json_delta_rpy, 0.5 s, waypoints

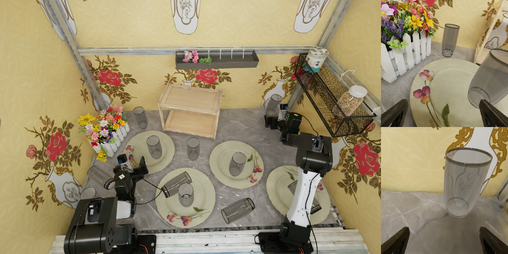R 618 -423 72, 95 8 -32, 8 -100 -1, 90. L 327 331 104, 97 10 -22, 13 -98 14, 91. Camera -125 61 887, 64 0 -77, -2 -100 -1

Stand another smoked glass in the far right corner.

{"right": {"position": {"x": -42.7, "y": 70.7, "z": 34.9}, "rotation": {"roll": -1.3, "pitch": 8.8, "yaw": 22.1}, "grip": 1.00}, "left": {"position": {"x": 0.1, "y": 0.0, "z": 0.1}}}
